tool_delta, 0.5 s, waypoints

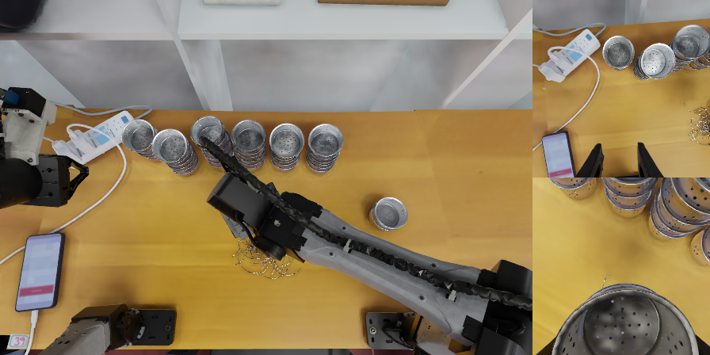R -38 586 155, -24 89 40, 86 0 52, 76. L -308 403 162, 3 87 49, 100 1 -7, 33. Camera 699, 0 94 35, 100 0 0

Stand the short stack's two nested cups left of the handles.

R526401537506500485494 L500500500500500500501
